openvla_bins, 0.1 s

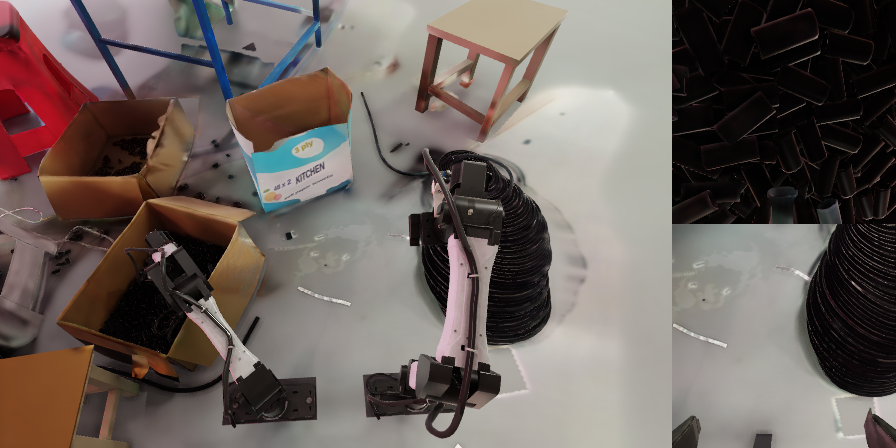R 216 18 794, 1 11 99, 100 -3 -1, 92. L -524 175 1253, -20 36 91, -22 -92 32, 11. Camera 1165, -2 -56 -83

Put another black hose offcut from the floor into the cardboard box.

128 128 128 128 128 128 255 128 131 131 129 128 127 16
